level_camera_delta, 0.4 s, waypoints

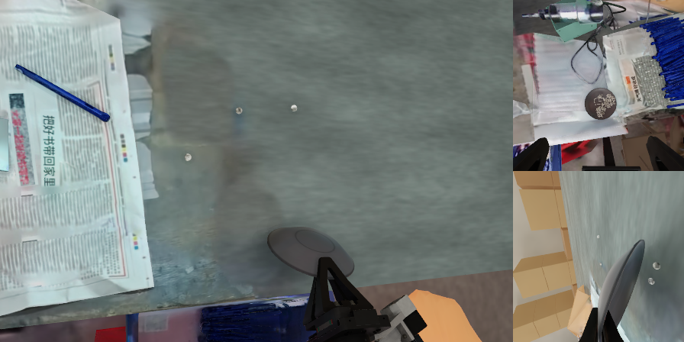R 363 621 -16, -2 39 92, -3 92 -39, 5. L -443 406 -7, 5 90 44, 99 0 -11, 92. Camera 715, 39 91 14, 92 -40 0

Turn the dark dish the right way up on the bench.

R504470502500501498495 L500500500
